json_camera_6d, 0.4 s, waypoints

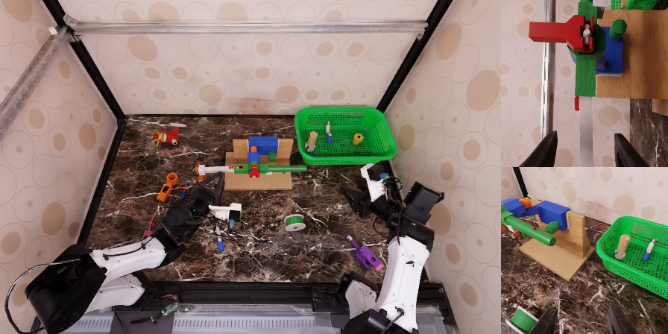R 290 54 766, -53 -46 71, 83 -46 31, 43. L -93 43 806, 50 -74 45, 1 52 85, 49. Camera 912, 0 -53 -85
{"right": {"position": [0.290, 0.054, 0.766], "rotation": [-0.185, -0.757, -0.626, 0.830, -0.462, 0.312], "gripper": 0.043}, "left": {"position": [-0.093, 0.043, 0.806], "rotation": [0.866, 0.424, -0.266, 0.005, 0.523, 0.852], "gripper": 0.049}}

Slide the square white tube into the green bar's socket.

{"right": {"position": [0.290, 0.054, 0.766], "rotation": [-0.185, -0.756, -0.628, 0.829, -0.463, 0.313], "gripper": 0.044}, "left": {"position": [-0.081, 0.019, 0.812], "rotation": [0.860, 0.412, -0.302, 0.074, 0.484, 0.872], "gripper": 0.048}}
